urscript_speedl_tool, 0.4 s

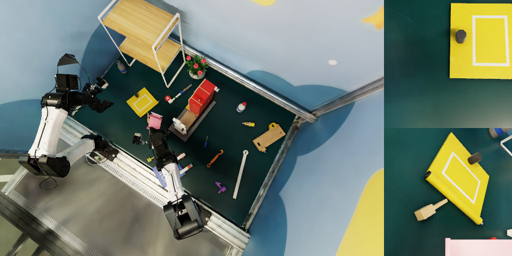R -202 892 181, -47 54 70, 29 -66 70, 3. L -431 835 335, 42 82 38, 68 0 -73, 91. Camera 1007, 1 98 21, 100 -1 0

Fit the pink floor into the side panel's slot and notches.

speedl(in_tool([0.000, 0.000, 0.000, 0.00, 0.01, -0.01]), a=5) # right
rq_move(255) # right
speedl(in_tool([0.000, -0.001, 0.000, 0.00, 0.00, 0.00]), a=5) # left
rq_move(0) # left
